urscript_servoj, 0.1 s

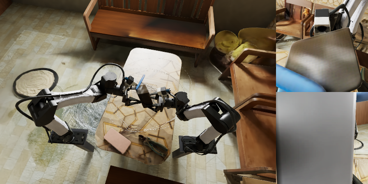R joints 40 95 24 73 -48 14, 198 -65 450, 3 100 3, 98 -2 -21, 67. L joints -49 92 55 19 42 -1, 208 -17 498, -4 -97 -22, -98 0 21, 92. Camera -180 -16 1241, 48 1 -88, 6 -100 2
servoj([0.7023, 1.6646, 0.4269, 1.2659, -0.8340, 0.2435]) # right
rq_move(69) # right
servoj([-0.8633, 1.6004, 0.9626, 0.3378, 0.7385, -0.0180]) # left
rq_move(0) # left

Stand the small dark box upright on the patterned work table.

servoj([0.7023, 1.6646, 0.4269, 1.2659, -0.8332, 0.2435]) # right
rq_move(182) # right
servoj([-0.8816, 1.6268, 0.9780, 0.3669, 0.7128, -0.0450]) # left
